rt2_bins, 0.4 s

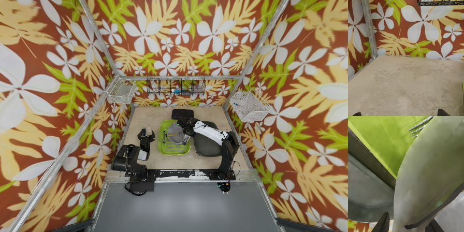R 297 -76 130, 30 -15 -94, 48 88 1, 42. L 339 313 111, 97 19 -18, 19 -98 -1, 93. Camera -119 64 893, 63 0 -78, -1 -100 0

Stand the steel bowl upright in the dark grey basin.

0 129 127 127 128 128 128 238 128 128 128 128 128 128 0
